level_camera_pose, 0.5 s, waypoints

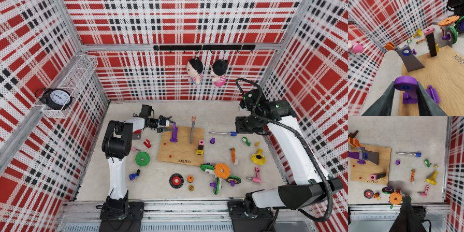R 309 588 408, 0 94 35, 100 0 0, 0. L -9 750 547, 97 23 -1, -12 49 -86, 44. Camera 880, 0 77 64, 100 0 0
R577647352500594535600500500000 L498687387597523499488549414044

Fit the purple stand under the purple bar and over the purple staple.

R577647352500594535600500500001 L498687387597523499488549414059
